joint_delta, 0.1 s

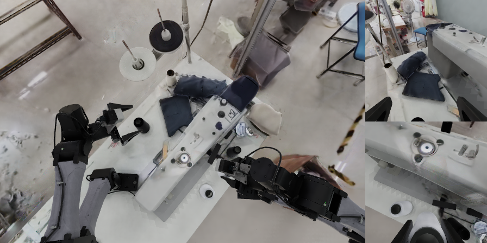R joints 65 41 58 -64 -6 -7, 63 -115 243, 16 65 -75, 97 -25 -1, 39. L joints 9 47 37 -34 66 45, 219 196 233, 45 -84 -30, -89 -45 -6, 90. Camera 48 5 890, 25 4 -97, 5 -100 -2

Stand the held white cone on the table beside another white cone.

R528420416543535525480 L539577503404550644501
